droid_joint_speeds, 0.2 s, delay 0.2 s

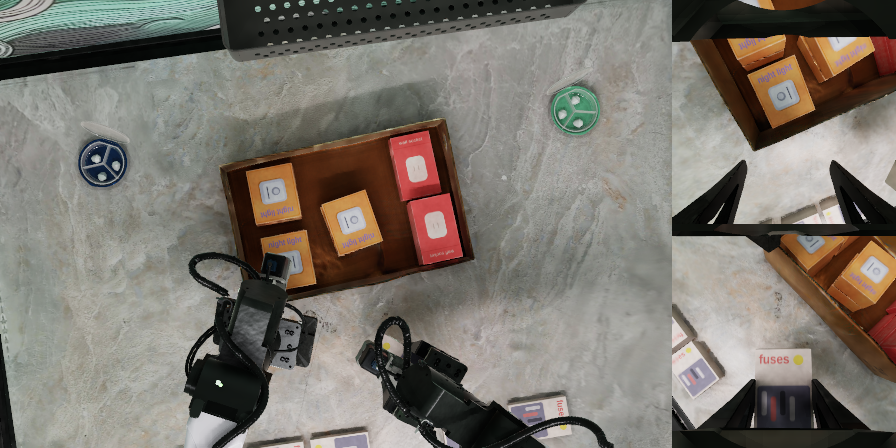R joints 47 86 58 -32 -1 -5, 246 -33 103, 32 37 -87, 79 -61 3, 56. L joints -25 99 76 -50 3 -6, 340 130 109, 25 -19 -95, -35 -93 10, 87. Camera 406 35 1273, 4 -1 -100, -14 -99 0

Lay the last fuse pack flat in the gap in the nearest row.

[0.12, -0.25, -0.40, 0.10, -0.30, -0.44, 0.53, -0.04, 0.55, 0.70, -0.32, -0.13, -0.54, 0.05]
